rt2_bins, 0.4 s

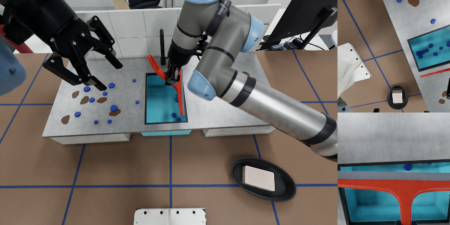R 551 -2 239, 0 29 -96, -100 0 1, 19. L 395 126 438, -19 -49 -85, 93 -36 0, 66. Camera 154 -2 700, 49 0 -87, -2 -100 -1

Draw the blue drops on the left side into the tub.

0 120 137 126 134 121 126 255 128 128 128 128 128 128 63
